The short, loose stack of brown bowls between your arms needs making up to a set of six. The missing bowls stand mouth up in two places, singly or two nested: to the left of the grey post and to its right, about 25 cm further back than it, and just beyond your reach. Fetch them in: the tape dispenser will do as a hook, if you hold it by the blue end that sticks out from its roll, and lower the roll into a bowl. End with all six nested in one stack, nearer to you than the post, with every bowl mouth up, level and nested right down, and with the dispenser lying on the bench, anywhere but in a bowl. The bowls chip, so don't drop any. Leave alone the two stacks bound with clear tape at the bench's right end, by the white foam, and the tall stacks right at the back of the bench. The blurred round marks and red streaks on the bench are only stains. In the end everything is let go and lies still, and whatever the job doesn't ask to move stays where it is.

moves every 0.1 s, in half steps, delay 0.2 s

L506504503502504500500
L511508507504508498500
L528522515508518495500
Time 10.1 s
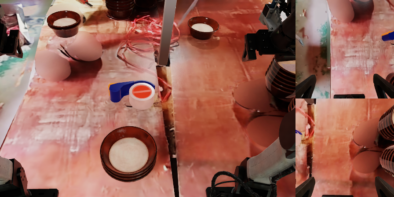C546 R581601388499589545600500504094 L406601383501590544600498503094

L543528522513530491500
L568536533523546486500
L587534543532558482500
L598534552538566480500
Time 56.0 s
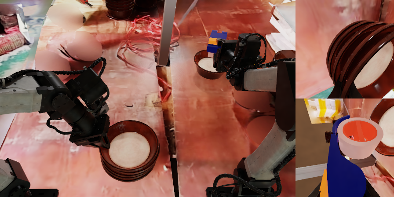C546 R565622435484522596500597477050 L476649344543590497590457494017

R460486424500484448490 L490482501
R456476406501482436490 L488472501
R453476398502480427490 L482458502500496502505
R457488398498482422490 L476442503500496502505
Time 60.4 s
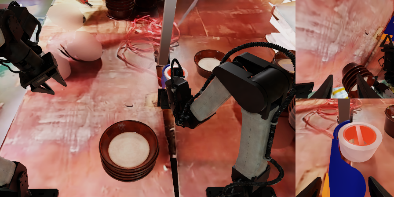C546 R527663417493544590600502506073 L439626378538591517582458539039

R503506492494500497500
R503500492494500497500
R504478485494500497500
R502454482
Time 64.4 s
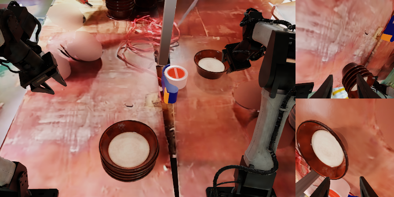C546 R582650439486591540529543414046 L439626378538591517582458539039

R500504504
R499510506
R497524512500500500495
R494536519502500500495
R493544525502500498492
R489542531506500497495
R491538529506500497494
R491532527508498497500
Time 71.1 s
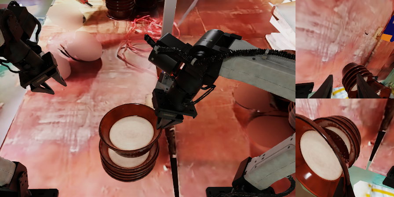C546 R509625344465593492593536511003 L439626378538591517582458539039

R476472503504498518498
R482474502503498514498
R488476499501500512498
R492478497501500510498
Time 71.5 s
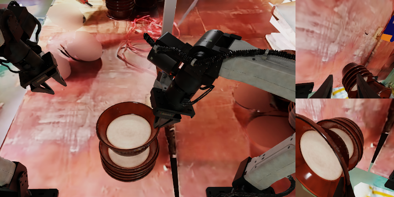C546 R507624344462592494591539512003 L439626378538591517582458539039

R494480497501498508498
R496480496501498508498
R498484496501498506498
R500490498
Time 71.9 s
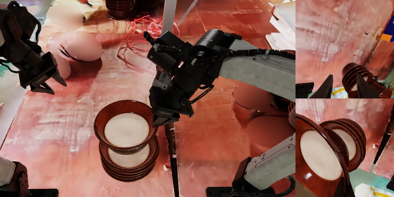C546 R506623344460591494590541512003 L439626378538591517582458539039

hold
hold
R502504500
R502504500
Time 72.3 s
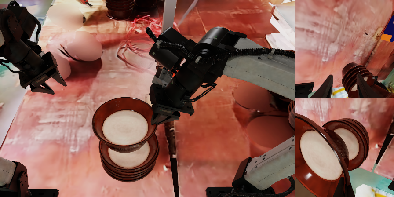C546 R506621344457590494589543513003 L439626378538591517582458539039

R502504500
R502504500
R502504500
R502504500
R502504500
R502504500
R502508500
R504512498
R506526495504500498498
R505538493
R507556489508502497498
R507564493510504499498
R504548502512504501498
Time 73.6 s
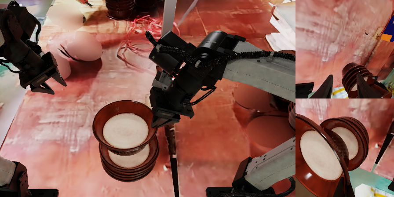C546 R506625342458591493590542514003 L439626378538591517582458539039

R501542510510506503498
R496538515510508503498
R497542512510506503498
R499534512508506499498
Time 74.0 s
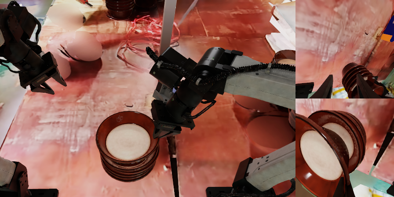C546 R507632340458591494589542515003 L439626378538591517582458539039

R499530512508506501498
R499526512508506501498
R501532510508506499498
R503530510506506499498
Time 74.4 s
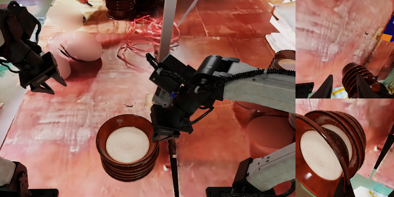C546 R507635341458590495589543515003 L439626378538591517582458539039

R501530510506506499498
R501530510506506499498
R503526510506506499498
R505522508506506499498
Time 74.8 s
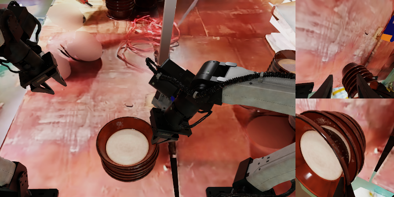C546 R506638341458590496589543515003 L439626378538591517582458539039

R507518507506504497498
R507518507504504498498
R507518507504504498498
R507518507504504498498
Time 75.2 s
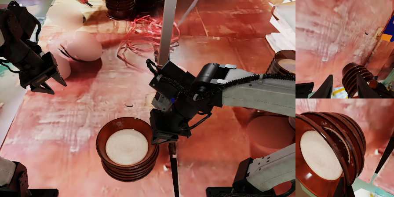C546 R506639341457590496589543515003 L439626378538591517582458539039

R507514505504504498498
R504510504
R502506504
R502506502
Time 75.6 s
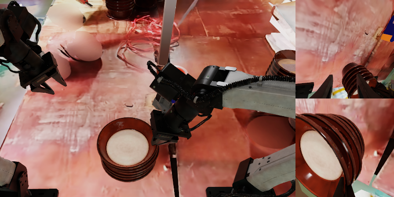C546 R507640342457590498589543515003 L439626378538591517582458539039

R502504502
R502504502
R502504500
R502504500
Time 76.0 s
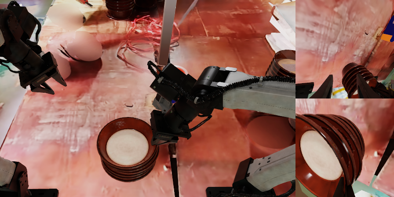C546 R507640342457590498589543515003 L439626378538591517582458539039

R502504500
R502504500
R504504500
R504504500
R502504500
R502504500500500496514
R502504500500500498508
R504504500500500496505
R510508497497500494500
R510506495497500494500
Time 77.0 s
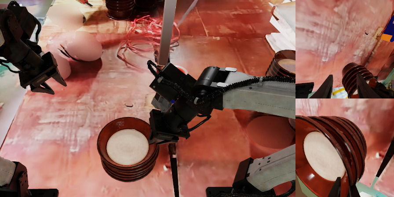C546 R506640342455589499588544515011 L439626378538591517582458539039

R510506495497500494500
R510506495497500494500
R510500495495500494500
R508494495
R510472497498500496511
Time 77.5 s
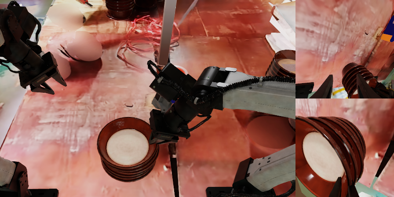C546 R506640342456590500589544515010 L439626378538591517582458539039

R514450497498500496511
R526430497498500496522
R532418499498500498516
R534420500498498500512
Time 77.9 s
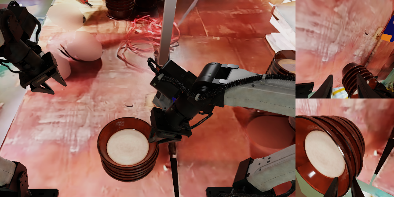C546 R507636342458591499590542515028 L439626378538591517582458539039

R536426498
R530444495
R523454492
R513466491500494504500
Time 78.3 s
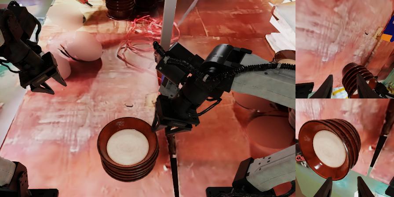C546 R511627343460592499591540513039 L439626378538591517582458539039

R507470491501496506500
R501472494501496508500
R500470496501496510500
R498470496503496510500
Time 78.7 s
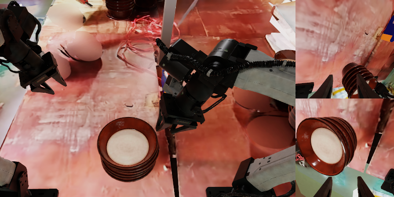C546 R513626342462592498592538513039 L439626378538591517582458539039

R498470496503496510500
R498474496501496510500
R498484496499498506500
R498494498
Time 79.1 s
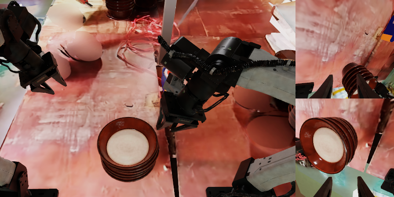C546 R513623342459591500590540514039 L439626378538591517582458539039

hold
hold
hold
hold
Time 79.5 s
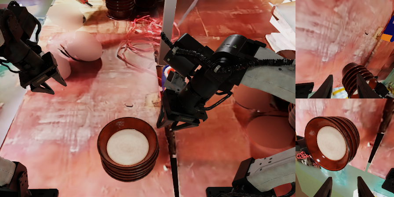C546 R513622342458591498590542515039 L439626378538591517582458539039

hold
hold
hold
hold
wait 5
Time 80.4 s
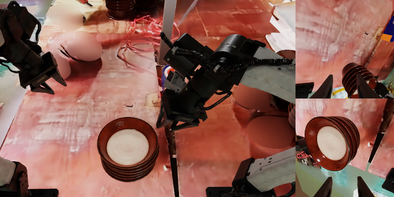C546 R513622342458591498590542514039 L439626378538591517582458539039

hold
hold
hold
hold
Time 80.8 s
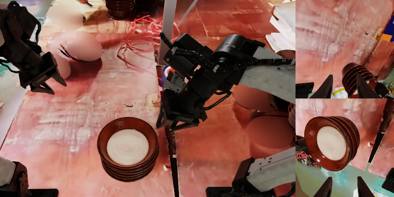C546 R513622342458591498590542514039 L439626378538591517582458539039

done
